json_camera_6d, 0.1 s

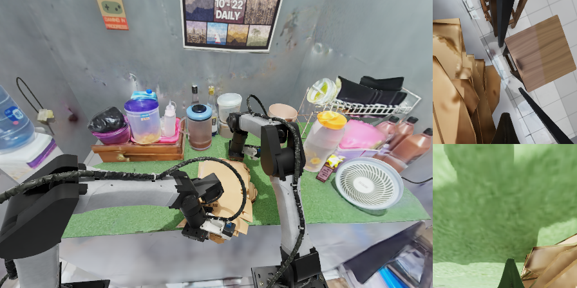R 78 83 818, -11 72 69, -6 68 -73, 0. L -33 300 565, 26 83 50, -35 56 -75, 0. Camera 637, 4 -74 -67
{"right": {"position": [0.078, 0.083, 0.818], "rotation": [0.993, 0.118, 0.031, -0.058, 0.684, -0.728], "gripper": 0.000}, "left": {"position": [-0.033, 0.300, 0.565], "rotation": [0.900, -0.019, -0.435, -0.352, 0.557, -0.752], "gripper": 0.000}}

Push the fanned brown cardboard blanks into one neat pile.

{"right": {"position": [0.084, 0.077, 0.814], "rotation": [0.993, 0.102, 0.057, -0.023, 0.650, -0.760], "gripper": 0.000}, "left": {"position": [-0.043, 0.300, 0.547], "rotation": [0.898, -0.018, -0.439, -0.339, 0.606, -0.720], "gripper": 0.000}}
